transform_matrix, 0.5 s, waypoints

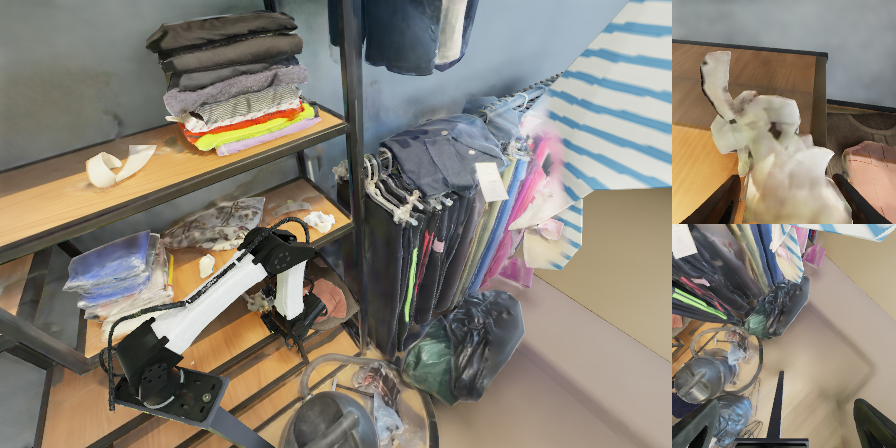R 274 -445 595, 46 0 -89, -1 -100 -1, 94. L 325 387 39, 52 75 -42, 82 -57 1, 66. Camera -85 9 840, 70 21 -68, 21 -97 -9
right matrix: 0.888 -0.013 0.459 0.274 -0.016 -1.000 0.002 -0.445 0.459 -0.009 -0.888 0.595; gripper: 0.094
left matrix: 0.230 0.825 0.517 0.325 0.348 -0.566 0.747 0.387 0.909 0.008 -0.418 0.039; gripper: 0.066

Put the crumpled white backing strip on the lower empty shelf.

left matrix: 0.218 0.829 0.516 0.329 0.317 -0.560 0.766 0.408 0.923 -0.003 -0.385 0.019; gripper: 0.055
